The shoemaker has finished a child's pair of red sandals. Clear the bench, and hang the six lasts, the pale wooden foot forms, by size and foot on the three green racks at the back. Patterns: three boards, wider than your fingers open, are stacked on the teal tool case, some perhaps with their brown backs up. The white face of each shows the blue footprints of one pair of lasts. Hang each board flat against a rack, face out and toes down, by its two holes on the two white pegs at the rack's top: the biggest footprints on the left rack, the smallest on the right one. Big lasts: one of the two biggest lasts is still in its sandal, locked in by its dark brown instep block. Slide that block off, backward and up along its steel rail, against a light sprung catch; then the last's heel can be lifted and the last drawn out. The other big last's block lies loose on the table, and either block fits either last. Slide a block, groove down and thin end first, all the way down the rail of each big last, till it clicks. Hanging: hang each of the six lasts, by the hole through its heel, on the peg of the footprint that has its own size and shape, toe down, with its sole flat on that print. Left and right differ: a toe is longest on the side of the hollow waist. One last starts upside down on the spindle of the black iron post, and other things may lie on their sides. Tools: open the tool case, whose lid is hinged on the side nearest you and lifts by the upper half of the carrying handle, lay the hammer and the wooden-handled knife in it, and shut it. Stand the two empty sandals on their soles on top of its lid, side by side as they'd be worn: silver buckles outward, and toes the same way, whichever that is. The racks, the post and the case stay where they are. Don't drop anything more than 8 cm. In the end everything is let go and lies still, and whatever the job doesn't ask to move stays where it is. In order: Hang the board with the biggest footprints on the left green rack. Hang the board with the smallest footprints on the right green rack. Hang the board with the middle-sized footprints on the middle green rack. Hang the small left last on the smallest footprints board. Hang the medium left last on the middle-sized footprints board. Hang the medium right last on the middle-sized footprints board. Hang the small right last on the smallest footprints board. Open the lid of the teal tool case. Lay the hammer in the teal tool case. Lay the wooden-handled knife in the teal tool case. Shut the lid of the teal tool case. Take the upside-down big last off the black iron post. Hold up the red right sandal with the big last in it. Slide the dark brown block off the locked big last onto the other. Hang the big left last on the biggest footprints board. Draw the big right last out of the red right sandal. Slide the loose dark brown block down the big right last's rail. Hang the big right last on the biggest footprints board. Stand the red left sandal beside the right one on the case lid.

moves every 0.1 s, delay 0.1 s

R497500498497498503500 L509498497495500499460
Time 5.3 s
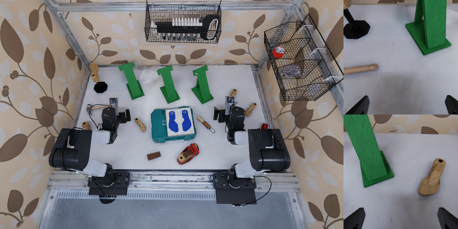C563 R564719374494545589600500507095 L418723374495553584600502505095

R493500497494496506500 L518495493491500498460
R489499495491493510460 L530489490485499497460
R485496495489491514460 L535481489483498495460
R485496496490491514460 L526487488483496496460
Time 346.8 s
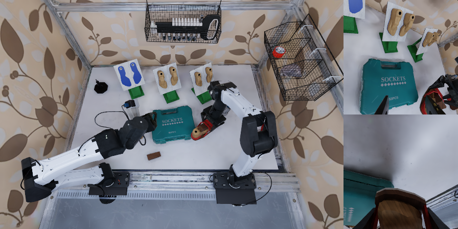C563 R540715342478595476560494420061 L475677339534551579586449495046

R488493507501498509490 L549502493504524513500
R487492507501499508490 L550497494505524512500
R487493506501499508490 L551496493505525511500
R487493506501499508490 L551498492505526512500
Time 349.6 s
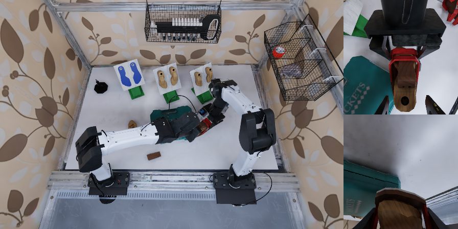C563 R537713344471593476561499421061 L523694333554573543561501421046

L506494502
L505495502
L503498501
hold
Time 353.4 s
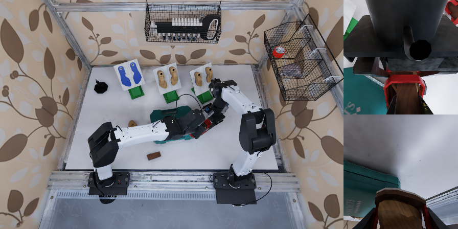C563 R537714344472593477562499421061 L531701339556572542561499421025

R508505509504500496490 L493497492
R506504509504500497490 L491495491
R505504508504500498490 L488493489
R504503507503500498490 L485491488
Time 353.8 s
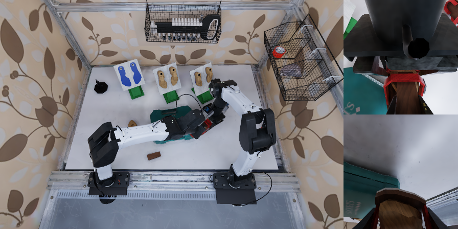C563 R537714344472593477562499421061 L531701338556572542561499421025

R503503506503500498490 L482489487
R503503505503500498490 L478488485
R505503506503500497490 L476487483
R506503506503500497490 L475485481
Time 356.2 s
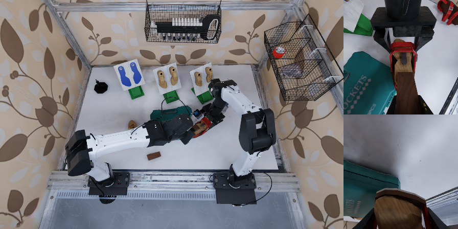C563 R537713344472593477562499422061 L518691329556572542561499421025

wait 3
L503496501500500499490
L505492501501500498490
L504483501
L503473501
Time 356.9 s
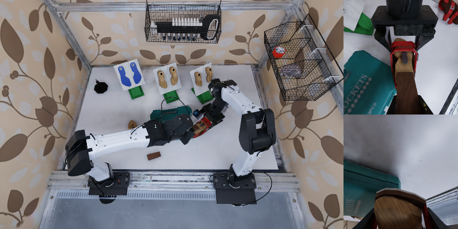C563 R537713344472593477562499421061 L517691329555572542561499421025

L500473502501496497490
L496477502501492497490
L483493501500485499490
L473502502499479501490
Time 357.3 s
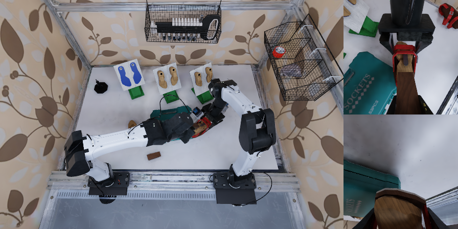C563 R537713344472593477562499421061 L516686329553571545565499424025

L465507505500475501490
L459510507500472501490
L457512508500470501490
L457510508501470500490
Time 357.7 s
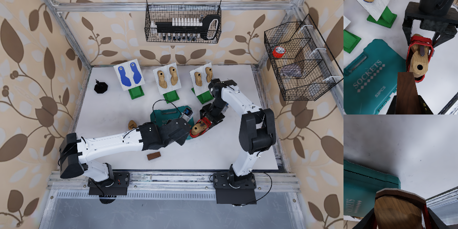C563 R537713344472593477562499421061 L505689329540572556582499442025

L456511508501469500490
L455512507501469501490
L454513507502469501490
L453514506502469501490
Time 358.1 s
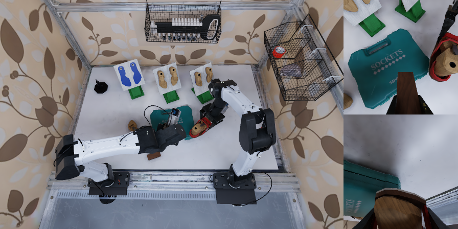C563 R537713344472593476562499421061 L494692331523572566595499468025

L452519508502470503490
L452521510502470505490
L463517509501477505490
L461518508501476505490
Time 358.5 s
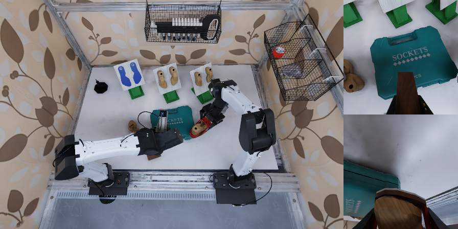C563 R537713344472593476562499421061 L482697332505572570600500493025

L457521507501474506490
L451524506501471506490
L447525505501470507490
L447524504502469506490
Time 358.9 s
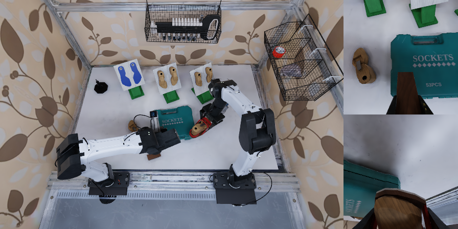C563 R537713344472593476562499421061 L472702334488572569598499518025

L446524503502469507490
L448525500500469506490
L450526498499470506490
L463518497499479506490
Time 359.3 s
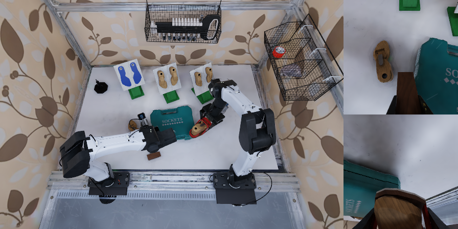C563 R537713344472593476562499421061 L459709335468571562588499547025

L469516496499482506490
L472516496498483506490
L478519497498485506490
L484522498498489505490
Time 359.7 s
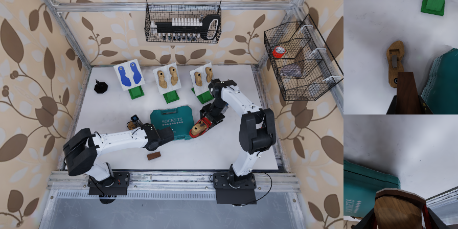C563 R537713344472593476562499421061 L453713336458571557579497561025

L489517496497494505490
L490516497497497504490
L491515497497498504490
L491517497497499505490
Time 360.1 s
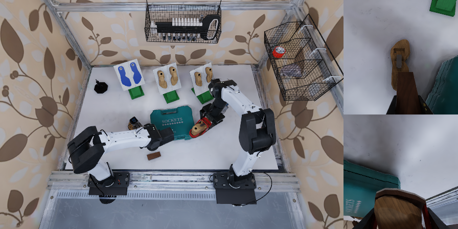C563 R537713344472593476562499421061 L452717335456570556576496564025

L492515498496499506490
L493506497498500506490
L493499496499501505490
L493499496498501505490
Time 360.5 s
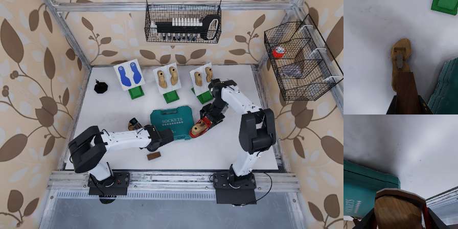C563 R537713344472593476562499421061 L452718336456570556576496565026

L492499496498500505490
L493499496498500505490
L493499496498500505490
L493499497498501505490
L492499497498501506490
L493499497498501505490
L493499497498501505490
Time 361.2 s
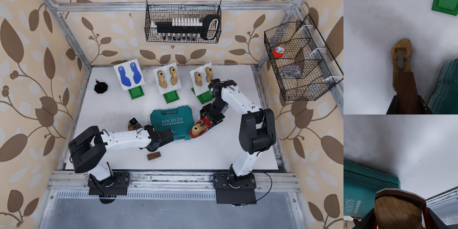C563 R537713344472593476562499421061 L451718335455570556576497565026

L495500498499500504490
L497500499
hold
hold
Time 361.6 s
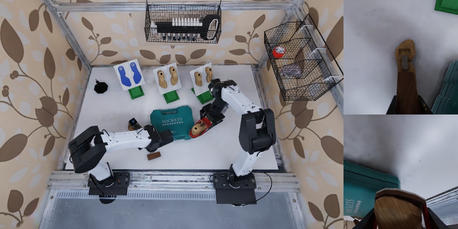C563 R537713344472593476562499421061 L450718334453569555577500564026

hold
hold
hold
hold
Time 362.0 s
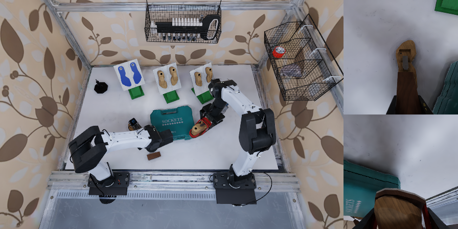C563 R537713344472593476562499421061 L450718334453569555577501564026

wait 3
L501500500501501500490
L501500500503502501490
L502502500502501500490
L501505499
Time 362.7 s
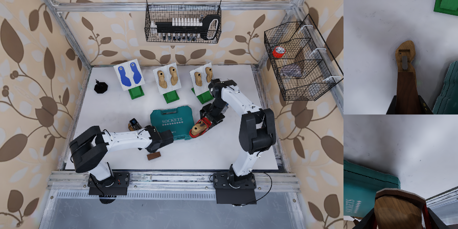C563 R537713344472593476562499421061 L450717334453567557577500563026

L499507499
L499507499
L499506499
L500504500
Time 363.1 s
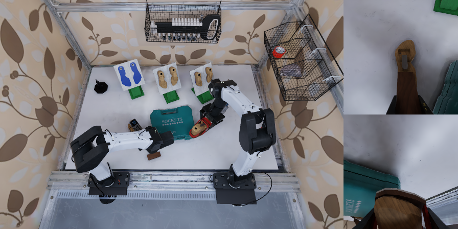C563 R537713344472593476562499421061 L450719334453567557577501564026

L500504500
L500503500
L500503500
L500503500
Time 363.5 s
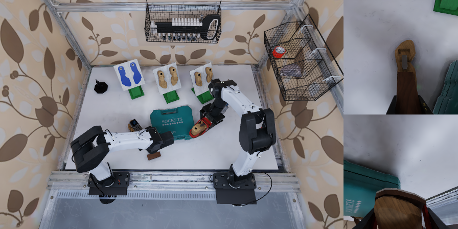C563 R537713344472593476562499421061 L450719334453567557577500564026

L500503499
L500502499
L501502499
L501502499
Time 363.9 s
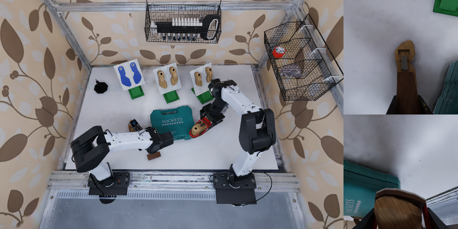C563 R537713344472593476562499421061 L450719335453566558577500563026

L501502499
L501502499
L501502499
L501502499
L501502499
L501502499
L501502499
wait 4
L499499500498500496490
L498497502497500494490
L499499501497500493490
L501501500497500494490
L501503499498500496490
L502504499498500497490
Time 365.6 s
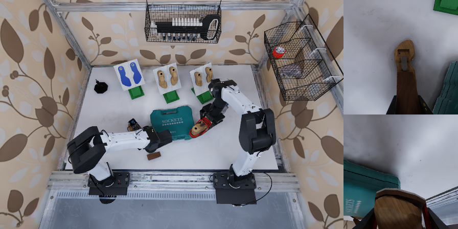C563 R537713344472593476562499421061 L450719335455569557578499563026

L502504499498500496490
L502503498498500496490
L501503498498499496490
L501503498498499496490
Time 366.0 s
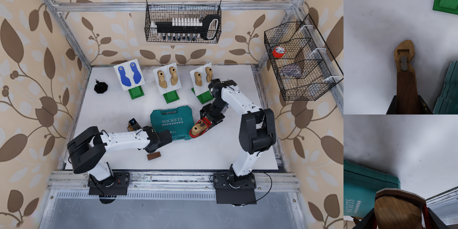C563 R537713344472593476562499421061 L450719335455569557578499562026

L501503498498499496490
L501503498498499496490
L501503498498499496490
L501503498498499496490
L501501499498499495490
L500499500498500495490
L501501499497500494490
L502503498497500494490
L503504498497500495490
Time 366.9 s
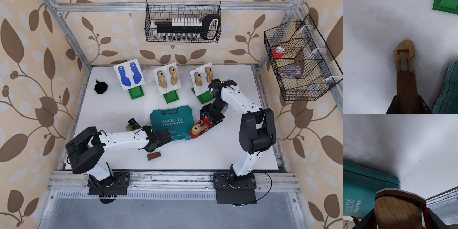C563 R537713344472593476562499421061 L449719335456570557578498562026

L503505498497500495490
L502505497497499496490
L502505497497499496490
L502505497497499495490
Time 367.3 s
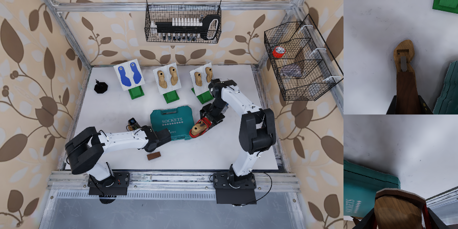C563 R537713344472593476562499421061 L449719336456570557579499562026

L502505497497499495490
L502505497497499495490
L502505497497499496490
L502504497497499496490
L502504497497499495490
L501505498501500497490
L500506499505501499490
L499508500505500500490
L498510500503499499490
L498512501502498500490
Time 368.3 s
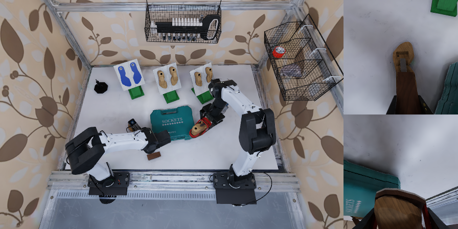C563 R537713344472593476562499421061 L448720336456566561579497561026

L498514500502498500490
L497513501502498500490
L495512502501498500490
L495511503
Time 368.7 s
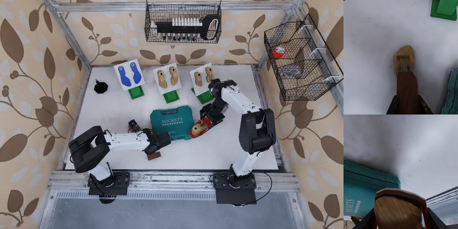C563 R537713344472593476562499421061 L447721337454562564580498560026

L495512505
L495512504499498498490
L493513506499498497490
L492514506499498497490
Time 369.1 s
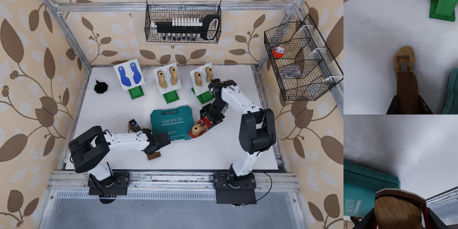C563 R537713344472593476562499421061 L447721338454561564581498559026

L492515506499497497490
L493515503498497498490
L494515501498497498490
L494515500497497498490
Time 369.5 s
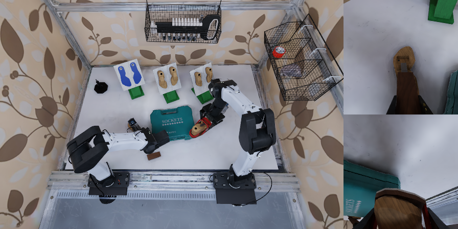C563 R537713344472593476562499421061 L446721340455560566581497559025

L494515499497497497490
L494515499497496497490
L494515499497496497490
L494515499497496497490
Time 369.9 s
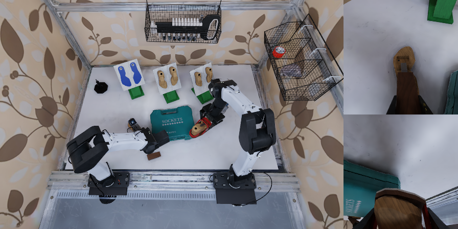C563 R537713344472593476562499421061 L446721340455560566581498558025

L494515499497496497490
L497511499497496499490
L499507498496496501490
L499506496496496503490
L499505495496496504490
L495505497497497503490
L492506500498497502490
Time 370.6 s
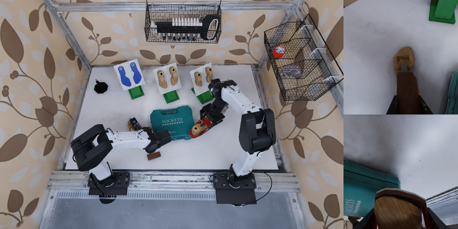C563 R537713344472593476562499421061 L447721340451559564580501560025

L491506503
L490507505499498501490
L489507506
L489508507
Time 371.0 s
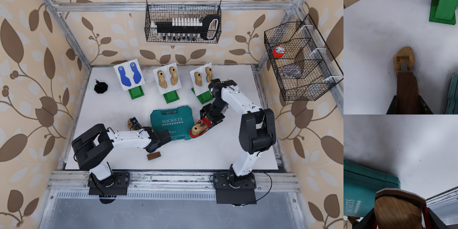C563 R537713344472593476562499421061 L447721341451559564580500561025

L489509507499499500490
L490510506
L490509504
L492509502498498501490
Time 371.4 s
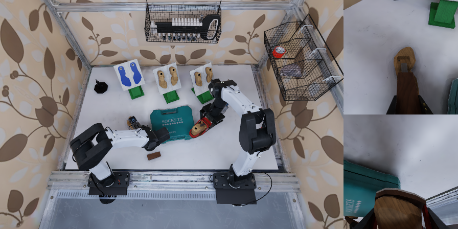C563 R537713344472593476562499421061 L446721343451558565580499560026

L492509500497498501490
L492509499497498501490
L492509499497498501490
L492509499497498501490
L492509499497498501490
L492510499497498501490
L495507499497498501490
L498505498496498500490
L498504497495498501490
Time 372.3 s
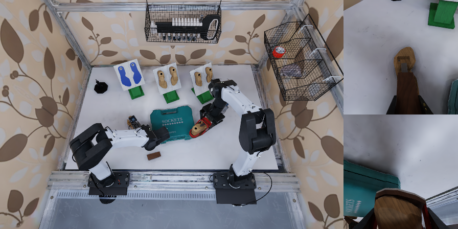C563 R537713344472593476562499421061 L446721344451558565580500560026

L500503496495498500490
L497504499496497500490
L494504501497497501490
L492504503497498501490
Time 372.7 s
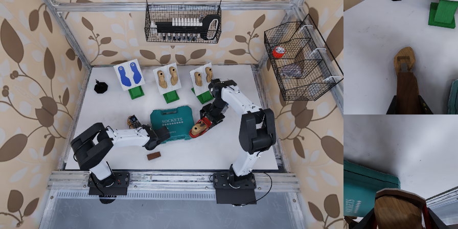C563 R537713344472593476562499421061 L446721344450558564580501561026

L491505506498498501490
L491505507
L490506507
L490507507499499500490
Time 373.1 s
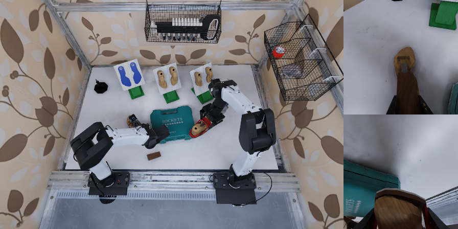C563 R537713344472593476562499421061 L445721345450558564579500561026

L490508506
L490508504
L491508502
L492508500498498501490
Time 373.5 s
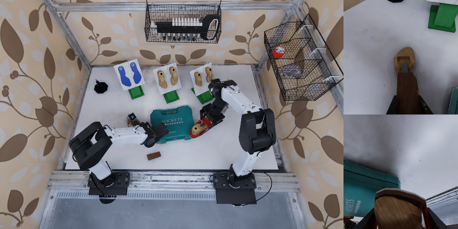C563 R537713344472593476562499421061 L444721347450558565579500561026

L492508499498498501490
L492508499498498501490
L492508499497498501490
L492508499498498501490
L492508499498498501490
L495506498497498501490
L498504498496498501490
L499504497495498501490
L499503496494498500490
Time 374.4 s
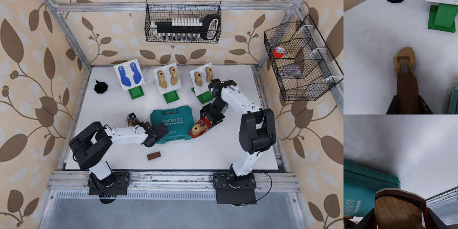C563 R537713344472593476562499421061 L444721347450558564579501561026

L496503499495497500490
L493504501496497500490
L492504503497498501490
L491504505
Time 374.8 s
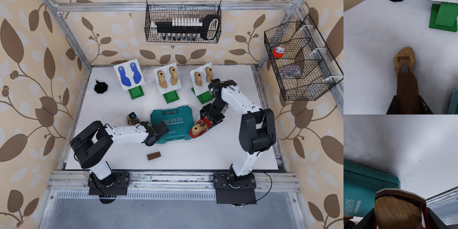C563 R537713344472593476562499421061 L444721348449559563579501562026

L491504506499498501490
L490505507
L490506507
L490507507499499501490
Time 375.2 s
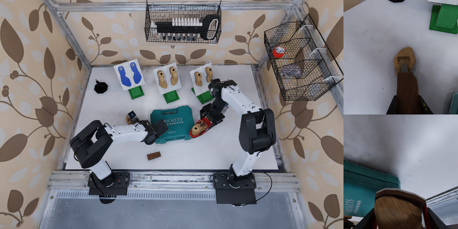C563 R537713344472593476562499421061 L443721350449559563578501563026

L490507504
L491507501
L492507500
L492507499
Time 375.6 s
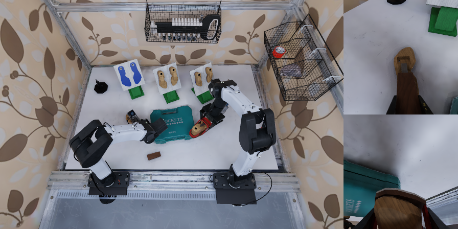C563 R537713344472593476562499421061 L443721351449558564578500562026

L492507499
L492507499
L492507499
L492507498
L495504499
L498502500498498500490
L500500500498498500490
L503498499498498499490
L505496496498498499490
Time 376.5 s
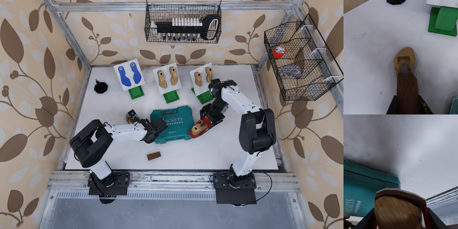C563 R537713344472593476562499421061 L443721351448558563578501562026

L506495494498498498490
L506494493
L506494493
L504492494497500499490
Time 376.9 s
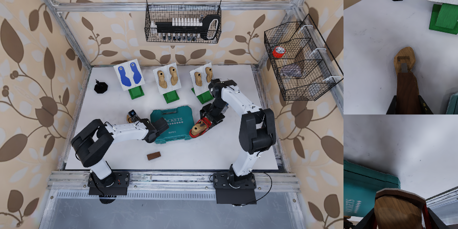C563 R537713344472593476562499421061 L445721350449561561577500564026

L503490495496500498490
L501488496496500498490
L500487497
L499487498
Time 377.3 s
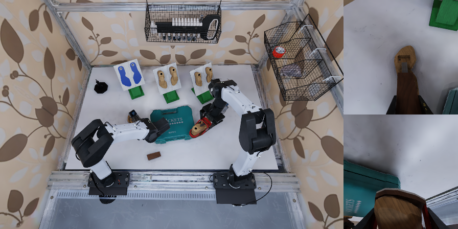C563 R537713344472593476562499421061 L446721349450563559577501564026

L499488499
L498488499
L498488500
L498488500
